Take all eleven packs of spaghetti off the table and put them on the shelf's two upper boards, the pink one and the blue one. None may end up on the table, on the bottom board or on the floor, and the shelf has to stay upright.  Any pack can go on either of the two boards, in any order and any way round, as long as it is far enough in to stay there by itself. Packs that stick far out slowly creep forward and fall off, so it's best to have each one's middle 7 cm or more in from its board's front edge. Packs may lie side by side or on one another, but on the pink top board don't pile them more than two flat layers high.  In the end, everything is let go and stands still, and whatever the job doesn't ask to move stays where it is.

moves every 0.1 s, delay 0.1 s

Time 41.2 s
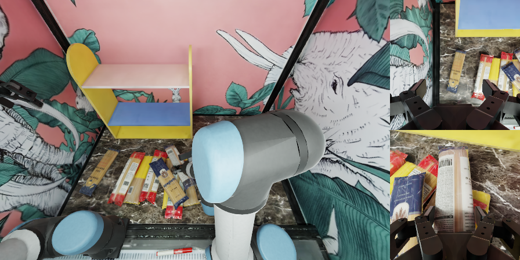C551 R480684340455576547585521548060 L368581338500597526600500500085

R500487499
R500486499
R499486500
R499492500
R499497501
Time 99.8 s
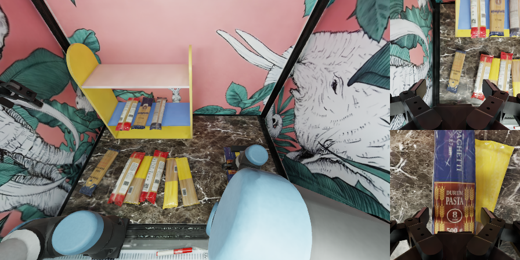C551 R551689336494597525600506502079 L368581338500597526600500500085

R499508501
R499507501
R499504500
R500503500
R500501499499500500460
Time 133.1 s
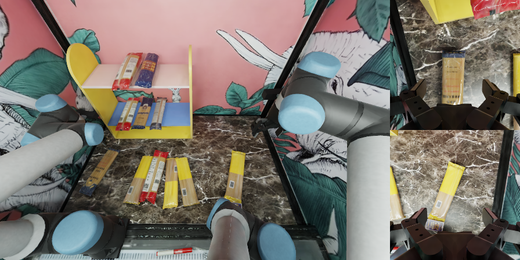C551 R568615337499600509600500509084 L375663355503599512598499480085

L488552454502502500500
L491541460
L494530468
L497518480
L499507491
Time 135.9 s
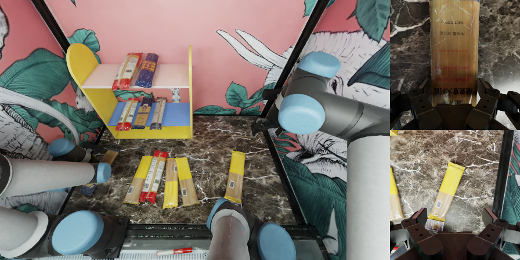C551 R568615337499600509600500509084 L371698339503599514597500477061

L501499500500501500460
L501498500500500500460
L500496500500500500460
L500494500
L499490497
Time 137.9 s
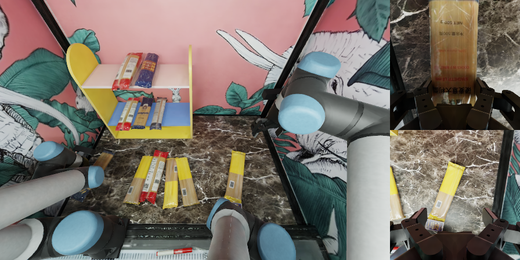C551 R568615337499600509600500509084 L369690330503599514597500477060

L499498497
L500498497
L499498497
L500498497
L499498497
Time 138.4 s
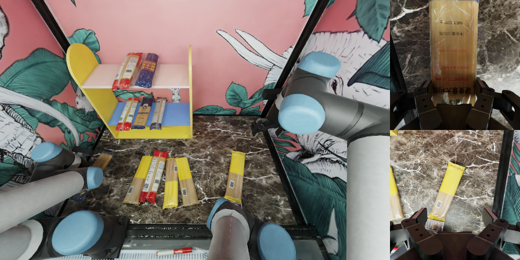C551 R568615337499600509600500509084 L369690328503599514597500477060

L500498497
L499498498
L500499498
L500499498
L500498498
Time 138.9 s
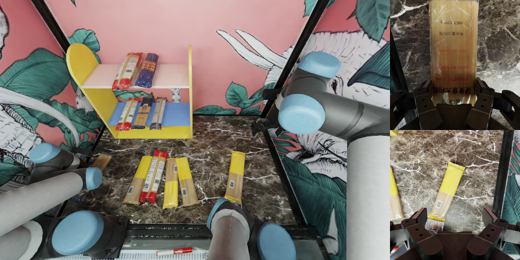C551 R568615337499600509600500509084 L368689327503599514597500477060

L499498498
L499498498
hold
hold
hold
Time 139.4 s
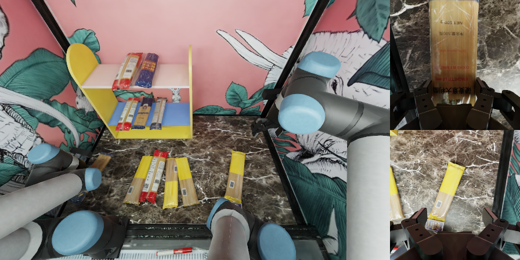C551 R568615337499600509600500509084 L368689326503599514597500477060

hold
L501498503
L501491509
L502481519500499500490
L503469529500498500490
L505457537500497500490
L507446540500497500490
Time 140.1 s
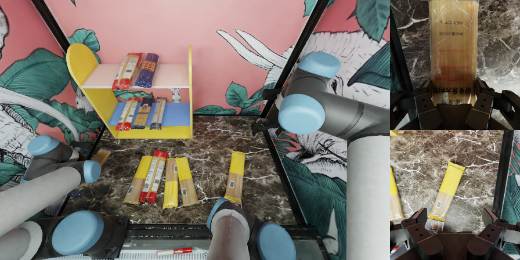C551 R568615337499600509600500509084 L369680334503599513598500479060

L509434540501496500490
L512425536501496501490
L515417530501496501490
L517411523501496500490
L517407513501496500490
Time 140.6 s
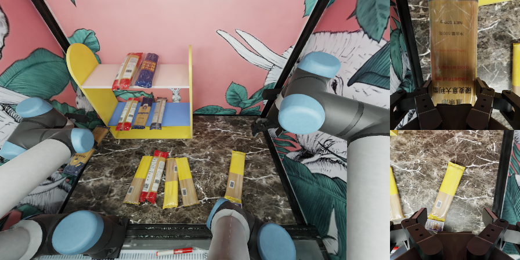C551 R568615337499600509600500509084 L374651348502599513599500485060

L516406504501496500490
L515409494501497500490
L514414486501496500490
L512423480501497500490
L509433478501497500490
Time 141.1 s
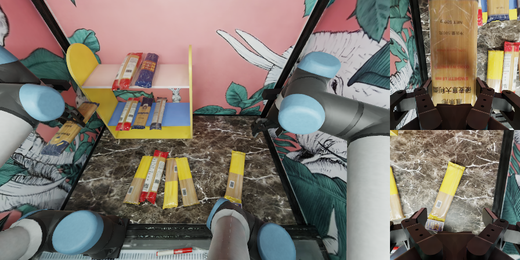C551 R568615337499600509600500509084 L381607345501599513600500492060

L506446479
L504459482501498500490
L503474488
L502487495
L501495500
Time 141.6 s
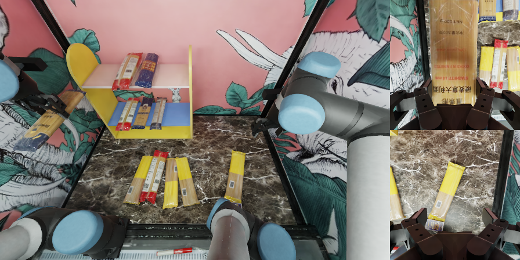C551 R568615337499600509600500509084 L383591338501599514600500494060

L501498501
L501498501
L500498501
L500498501
L500498501
L501498502
L500498502
L500498501
L500498501
L501498502
L501498502
L501498502
L501496507
L504490523
L507484547500499500490
L511479572500498500490
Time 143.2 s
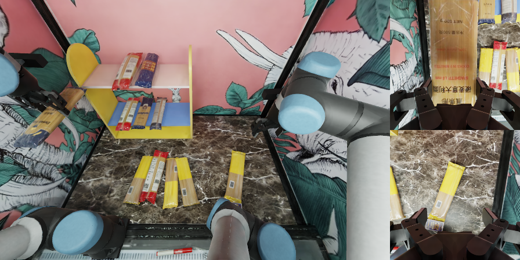C551 R568615337499600509600500509084 L384589345501599514600500494060

L514481591500497500490
L518486604
L520496611500497500490
L520505611
L520513605500497500490
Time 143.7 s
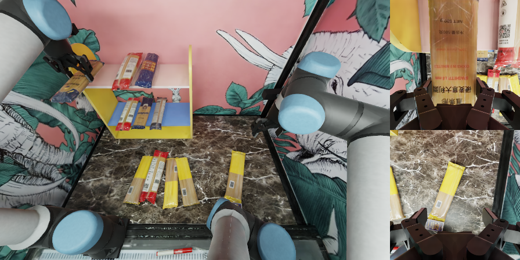C551 R568615337499600509600500509084 L390584385501599514600500498060

L518518592500498500490
L515519572
L510514545501499500490
L505507520
L502501505
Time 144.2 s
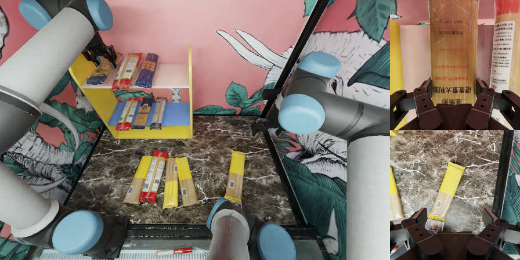C551 R568615337499600509600500509084 L396591418500599514600500501060

hold
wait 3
L501505502
L502511502
L501513502
L501511500
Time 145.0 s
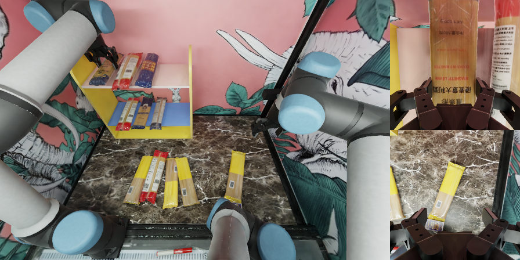C551 R568615337499600509600500509084 L397594419500599514600500501060

L500506499
L500506499
L499503499500499501525
L499503499500499501525
L500501499500500500525
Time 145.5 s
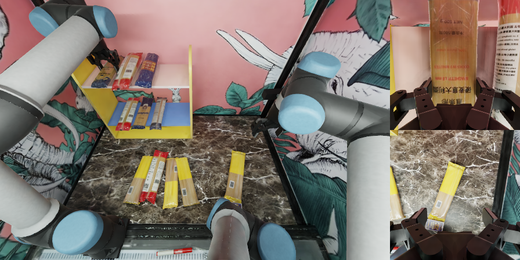C551 R568615337499600509600500509084 L397596419500599514600500502063

L500500499500500500520
L500493498499500500508
L499488498
L500483499
L500486499
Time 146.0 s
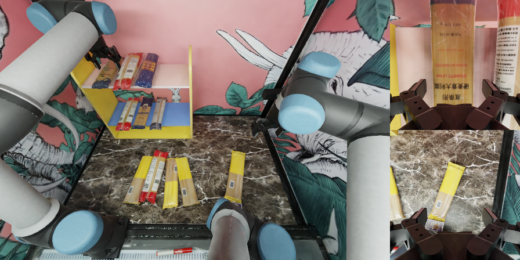C551 R568615337499600509600500509084 L397592419499599514600500502085

L500486500
L500487499
L500486500
L500487500
L500493500
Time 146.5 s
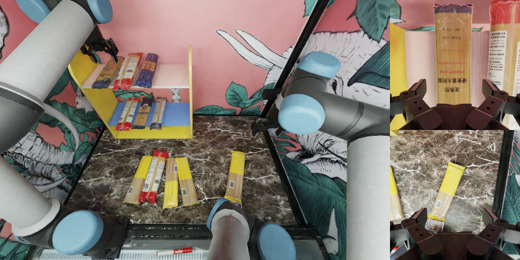C551 R568615337499600509600500509084 L397585419499599514600500502085

hold
L500503499
L500503500
L500503500
L500502500
L500502499
L500502499
L500503499
L500502500
L500502500
L500502499
L500502499
L500502499
L500502499
L500502499
L500502499
L512499487
L540493457498498499500
L568488418497496499500
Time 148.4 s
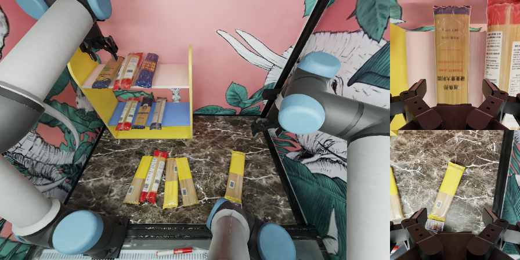C551 R568615337499600509600500509084 L400583417499599514600500502085

L576490391497495499500
L561497391497495500500
L536503420498496500500
L514503461
L502503489
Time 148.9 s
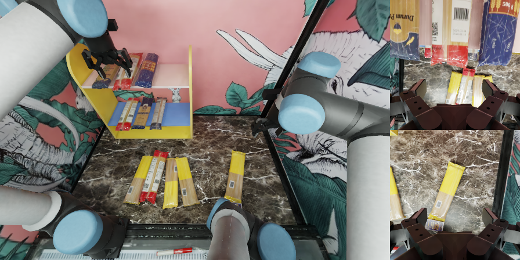C551 R568615337499600509600500509084 L425580377500599511600499509085

L499502499
L499502499
L499502499
L499502499
L499502499
hold
L505506501
L521520503
L545540504499499499500
L568562501498498499500
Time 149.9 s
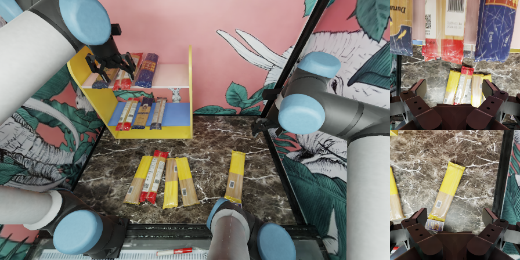C551 R568615337499600509600500509084 L432587377500599510600499509085

L586580493497496498500
L596596479497496499500
L599607461497496499500
L594613443497496499500
L558573458498497499500
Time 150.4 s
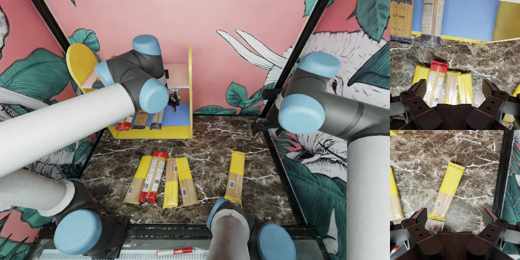C551 R568615337499600509600500509084 L469624368501600506599498515085

L548572449497497500500
L542578436497497500500
L546604409497496501500
L527591411498495501500
L512577420498496501500
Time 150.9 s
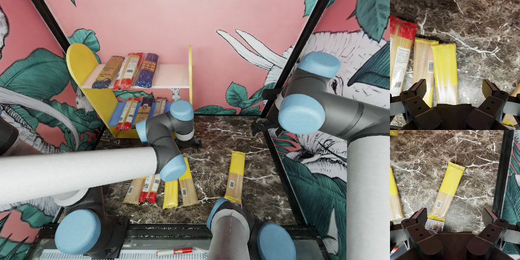C551 R568615337499600509600500509084 L491663338501600503598498520085

L500561433498497501500
L495545450498498501500
L494527469
L497512486
L499503496
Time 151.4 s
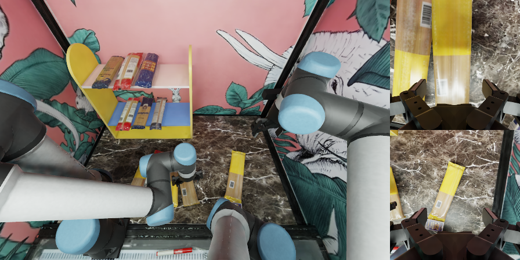C551 R568615337499600509600500509084 L491685314500600500597500525085

hold
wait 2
L501506496
L502510492
L503514490
L502509493
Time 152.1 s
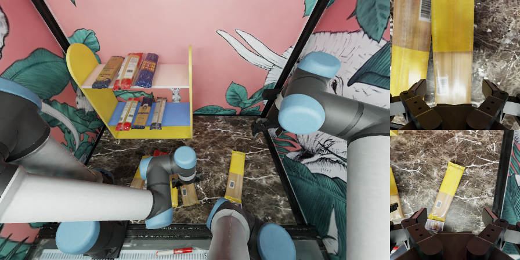C551 R568615337499600509600500509084 L492688312500600500597500525085

L501510494
L501511494
L501515493
L501515495
L500516497
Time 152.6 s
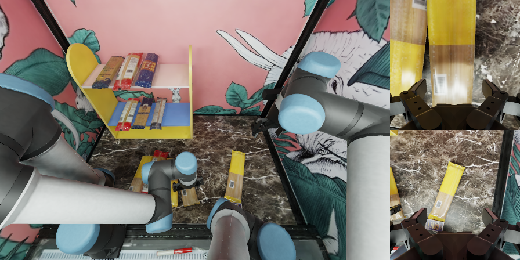C551 R568615337499600509600500509084 L493693310500600500597500525085

L500514498
L499513498
L499511499
L499509499
L500507499
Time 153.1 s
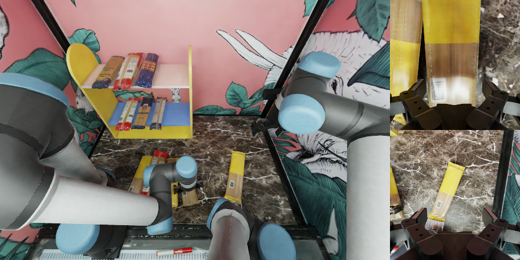C551 R568615337499600509600500509084 L493698309500600500597500525085

L504504501500497500500
L509503503500494500500
L512501504500491500500
L513500505500491500500
L513500505500491500500
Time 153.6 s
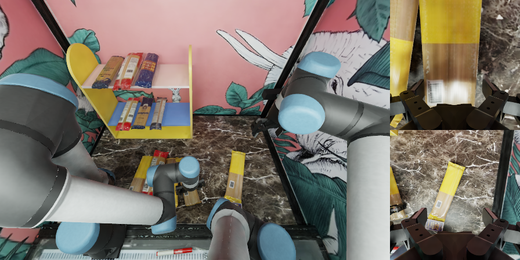C551 R568615337499600509600500509084 L496700310500600500595500532085

L514500506500492500500
L505500507500495500500
L497499509
L492500509
L494500510
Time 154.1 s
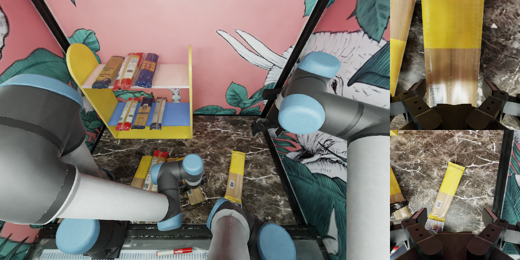C551 R568615337499600509600500509084 L498700313500600500592500539085

L495500510
L495500510
L496499508
L496499508
L497499507
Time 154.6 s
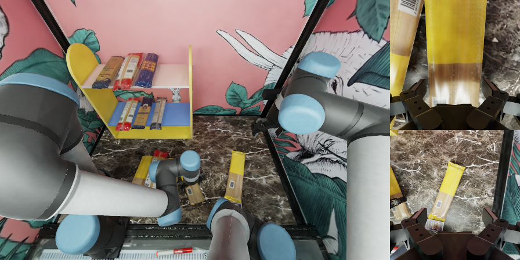C551 R568615337499600509600500509084 L496700317500600500592500539085

L498500507
L499500506
L499500506
L499499506
L499499505
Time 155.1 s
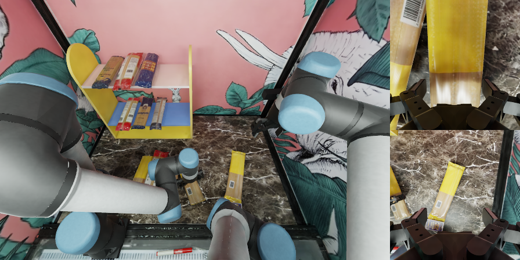C551 R568615337499600509600500509084 L494700319500600500592500539085

L500499504
L500499504
L500499504
L500500504
L500500504
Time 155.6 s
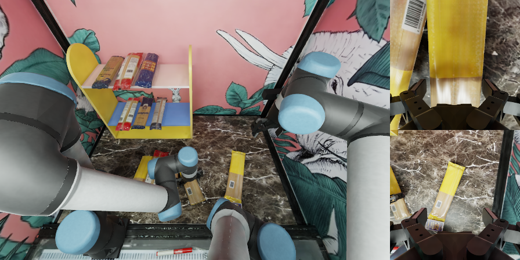C551 R568615337499600509600500509084 L493700321500600500592500540085

L500500504
L500499504
L500499503
L500499504
L500499504
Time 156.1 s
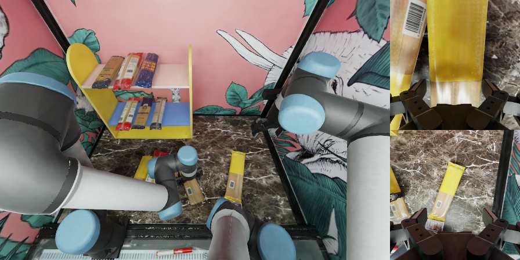C551 R568615337499600509600500509084 L493700322500600500592500540085

L500499504
L500500503
L500500503
L500500503
L501499502
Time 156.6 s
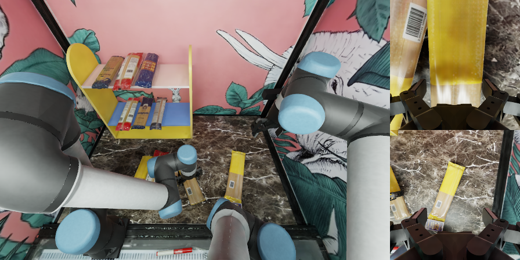C551 R568615337499600509600500509084 L492700323500600500592500539085

hold
hold
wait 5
L500501500
L500502500
L500503500
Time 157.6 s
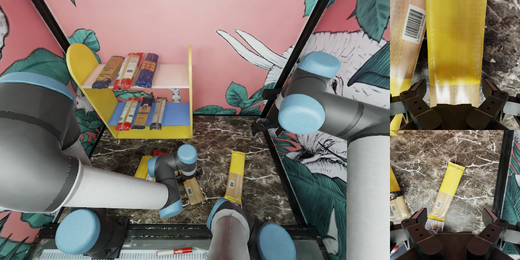C551 R568615337499600509600500509084 L493700323500600500592500540085

L500503500
hold
hold
L499500500500500500494
L499499500500500500494
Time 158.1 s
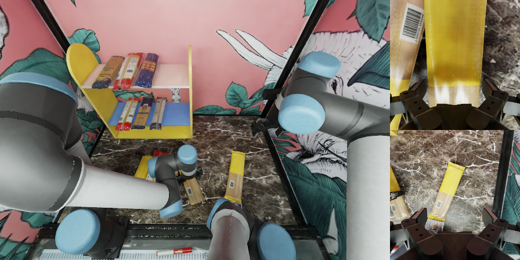C551 R568615337499600509600500509084 L493700323500600500592500540085

L499498500500500500489
L500497500500500500494
L500496500500500500489
L500496500500500500494
L500496500500500500488
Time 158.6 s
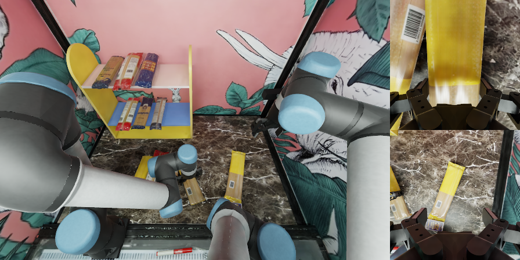C551 R568615337499600509600500509084 L493699323500600500592500540068

L500497500500500500493
L501497500500500500460
L501497500500500500460
L501496501500500499460
L501496501500500499460
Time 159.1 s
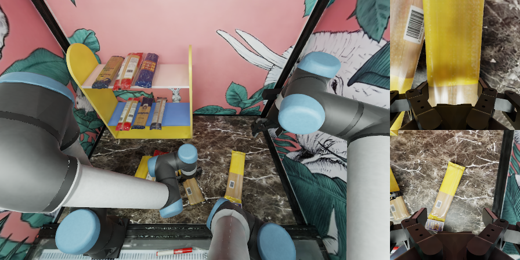C551 R568615337499600509600500509084 L493699323499600500592501540064

L501494500500500499460
L501493500500500500460
L501487500500500500460
L502484500
L502484500
